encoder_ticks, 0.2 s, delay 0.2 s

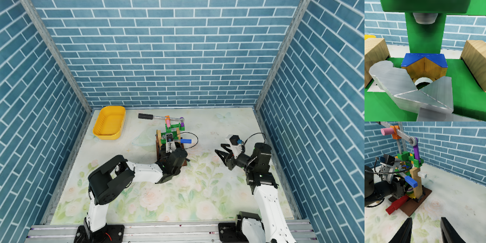R joints -10 51 32 -6 -52 -20, 285 -220 227, 68 68 -27, 70 -71 -1, 39. L joints -54 116 62 28 -59 -25, 394 10 119, 96 13 -24, 14 -99 3, 50. Camera -126 -45 914, 64 -1 -77, -2 -100 0
1939,2626,2412,1975,1457,1822,39,1436,3373,2748,2364,1377,1760,50

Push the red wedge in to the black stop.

1939,2626,2412,1975,1457,1822,39,1420,3355,2735,2341,1363,1746,51
